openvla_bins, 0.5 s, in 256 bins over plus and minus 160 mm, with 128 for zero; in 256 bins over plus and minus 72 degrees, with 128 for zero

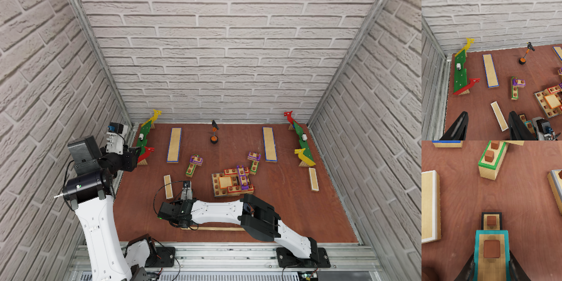R -102 275 883, -3 -10 99, 100 -2 3, 31. L -272 30 655, 15 -34 93, 98 14 -11, 44. Camera 903, 0 -63 -78

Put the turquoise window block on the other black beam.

138 150 142 121 133 123 0 128 128 128 128 128 128 121
